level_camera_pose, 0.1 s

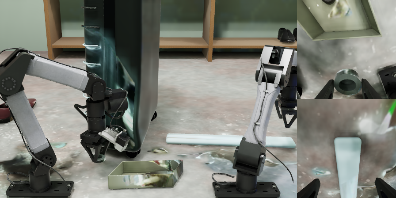R 532 557 1359, -1 100 -1, -9 -1 -100, 92. L -163 580 1109, 2 100 1, -45 2 -89, 45. Camera 663, 0 33 94, 100 0 0
R633639590499600499491499400092 L459645527502600501455502411045

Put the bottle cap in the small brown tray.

R633639590499600500491500400092 L471642524503600501449502414035
